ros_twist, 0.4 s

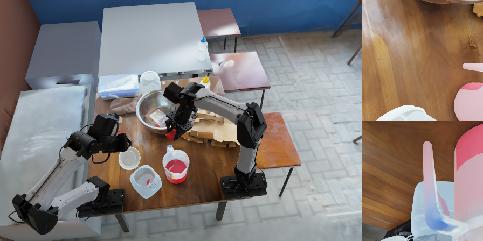R 183 -18 183, -22 39 -89, -80 -60 -7, 39. L 150 169 207, 37 -44 -82, -20 -90 39, 22. Camera -376 18 1111, 56 -7 -83, -12 -99 0

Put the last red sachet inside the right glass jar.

right_twist: {linear: {x: 0.026, y: 0.129, z: -0.004}, angular: {x: 0.31, y: 0.23, z: 0.07}}
right_gripper: {position: 0.036}
left_twist: {linear: {x: -0.030, y: -0.061, z: 0.013}, angular: {x: -1.05, y: 0.19, z: 0.64}}
left_gripper: {position: 0.030}
